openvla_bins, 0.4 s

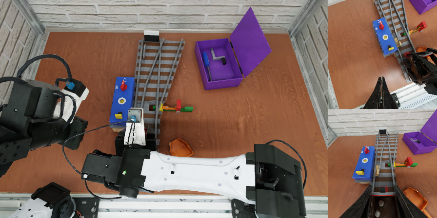R -69 57 607, 3 -54 84, 100 4 -1, 47. L -216 40 554, 19 -5 98, 93 34 -17, 0. Camera 716, 0 -44 -90

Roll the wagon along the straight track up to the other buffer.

134 114 107 125 131 126 122 128 128 128 128 128 128 0
